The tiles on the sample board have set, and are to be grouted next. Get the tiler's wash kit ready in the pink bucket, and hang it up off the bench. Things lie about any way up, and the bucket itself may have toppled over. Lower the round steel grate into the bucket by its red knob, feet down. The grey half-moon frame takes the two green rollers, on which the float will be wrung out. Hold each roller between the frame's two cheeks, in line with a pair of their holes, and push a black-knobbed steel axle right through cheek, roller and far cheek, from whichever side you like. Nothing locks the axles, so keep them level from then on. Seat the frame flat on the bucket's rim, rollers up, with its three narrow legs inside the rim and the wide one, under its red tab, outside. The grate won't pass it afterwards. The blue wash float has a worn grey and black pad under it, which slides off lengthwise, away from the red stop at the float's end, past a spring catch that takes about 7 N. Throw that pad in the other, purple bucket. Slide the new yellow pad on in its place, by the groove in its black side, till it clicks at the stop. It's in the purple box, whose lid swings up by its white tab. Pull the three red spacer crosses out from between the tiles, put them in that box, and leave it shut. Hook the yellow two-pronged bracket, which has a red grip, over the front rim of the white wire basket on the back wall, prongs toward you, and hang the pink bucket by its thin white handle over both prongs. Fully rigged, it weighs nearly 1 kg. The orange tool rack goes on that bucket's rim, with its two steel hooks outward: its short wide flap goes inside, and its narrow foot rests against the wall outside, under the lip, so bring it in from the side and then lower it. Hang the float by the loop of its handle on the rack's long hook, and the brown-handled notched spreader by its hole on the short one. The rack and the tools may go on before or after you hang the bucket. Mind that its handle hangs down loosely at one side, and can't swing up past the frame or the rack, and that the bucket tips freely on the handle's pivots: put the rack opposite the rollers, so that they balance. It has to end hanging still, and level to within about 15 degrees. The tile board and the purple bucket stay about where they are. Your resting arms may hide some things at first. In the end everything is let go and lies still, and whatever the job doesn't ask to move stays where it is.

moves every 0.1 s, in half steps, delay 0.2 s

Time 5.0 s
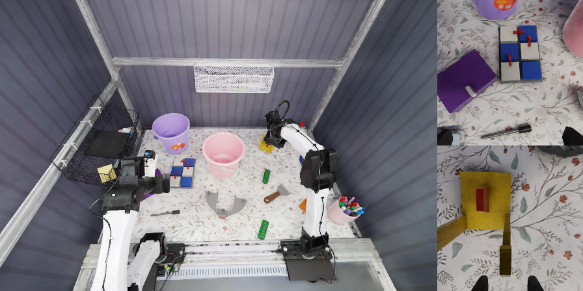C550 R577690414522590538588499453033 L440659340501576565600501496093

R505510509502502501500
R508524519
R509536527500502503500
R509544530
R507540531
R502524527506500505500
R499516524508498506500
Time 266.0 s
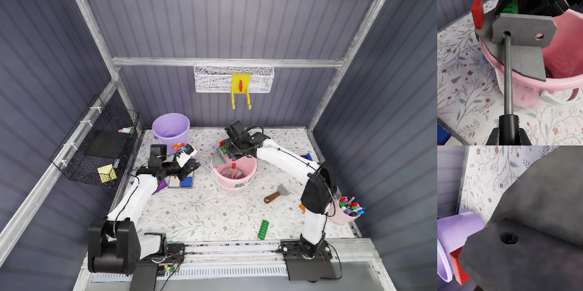C550 R510670388468578554543562434030 L477671364573549547555498417016

R497500498 L505494507505502504490
R497500498 L505496504505502504490
R497500498 L505496504
L505496504
L505496504
L505496504
L505496504
L503496502
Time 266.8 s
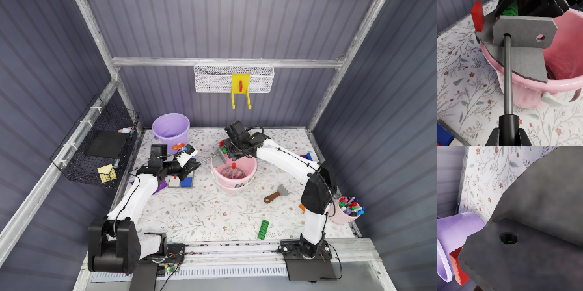C550 R510670388468578553543562434030 L478670365573549547554500416016

hold
hold
hold
L503498502
L505498504
L507500508500502500490
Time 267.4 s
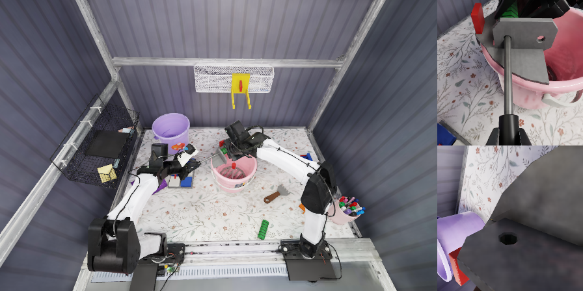C550 R510670387468578553543562434030 L478670365573550548554502416016

L506500512500504500490
L512498517
L515500520500504500490
L522498520
L524500521498502499490
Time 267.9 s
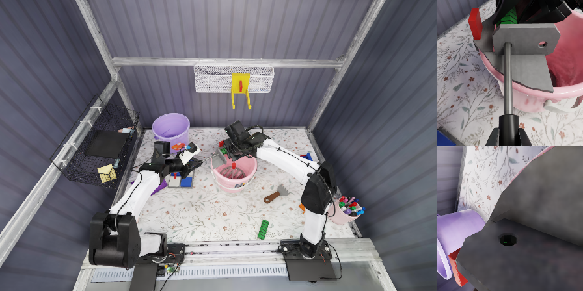C550 R510671387467579552543562434030 L480670367574550545551502414016

L528500522
L531498522
L534498522
L536500523
L538500522
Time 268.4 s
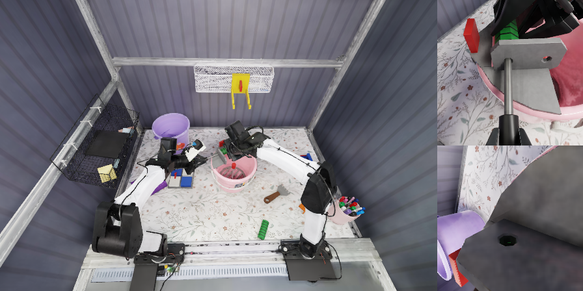C550 R510671387468579553543562434030 L486670371575550544549503413016

R494500498 L538498522
R494500498 L535498520
R494500498 L531500519
R494500498 L526498515
R494500498 L522500514
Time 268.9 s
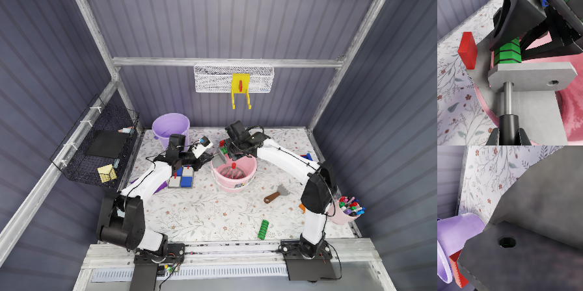C550 R511671388469579553542562434030 L493670376574550544550502413016

R494500498 L515500510
R494500498 L514500508
R496500499 L515500510
L514500508
L515500510
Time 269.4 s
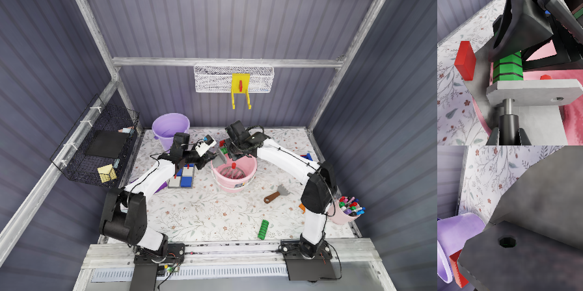C550 R511671388469579553542562434030 L496670377574550544550502414016

L515500510
L514500508
L512500507
L508500506
L506500505
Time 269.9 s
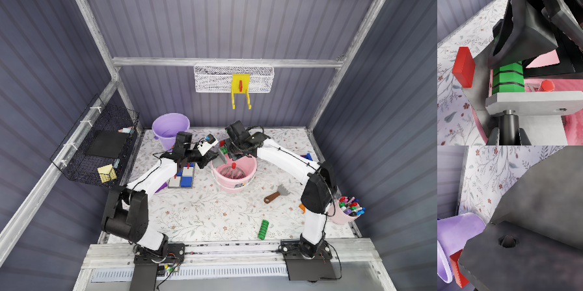C550 R511671388469578553542562434030 L498670378574551544550502414015

L505500504
L505500504
L505500504
L505500504
hold
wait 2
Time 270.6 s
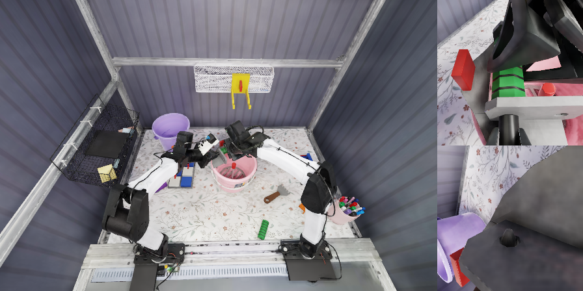C550 R511670388468578554542562434030 L498670379574550544550502414015

R500500497500498500514 L503500500501500498516
R500500497500498500507 L503500500501500498516
R504502498 L500500500501500498514
R515504504500506497500 L493500502
R521504506500508497500 L490500503
